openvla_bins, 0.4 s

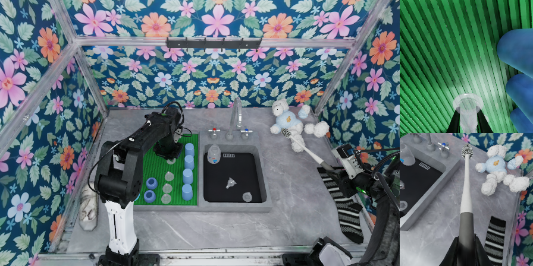R 429 124 704, -24 -15 96, 88 -46 14, 19. L -122 104 903, 2 58 82, 94 26 -21, 18. Camera 856, 1 -63 -77

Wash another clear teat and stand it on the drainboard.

128 128 128 128 128 128 0 128 130 130 128 128 128 16
